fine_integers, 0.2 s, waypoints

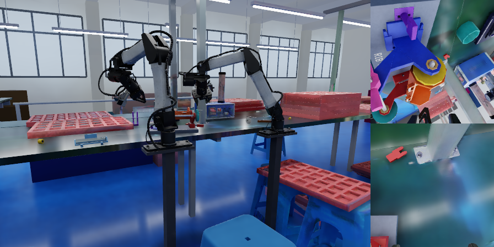R 308 -22 158, 58 -33 -74, -28 -94 20, 54. L 333 320 187, 34 -64 -69, 89 -2 45, 24. Camera -882 649 288, 89 -42 -18, -43 -90 0
30822,-2197,15773,26800,-2903,9463,5387,33300,32007,18668,18032,14918,-2092,2434

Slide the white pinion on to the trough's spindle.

32173,-9065,17918,25109,-6267,9751,5514,36091,32267,18316,20413,13168,-608,2520
